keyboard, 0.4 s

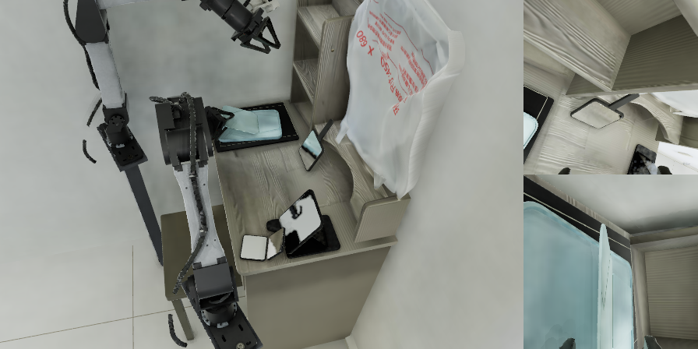R -101 775 904, 63 34 70, 42 -91 6, 39. L 23 537 913, 74 67 -10, 49 -63 -60, 47. Camera 832, 0 75 66, 100 0 0

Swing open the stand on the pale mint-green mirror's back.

R> r1 w1 x39
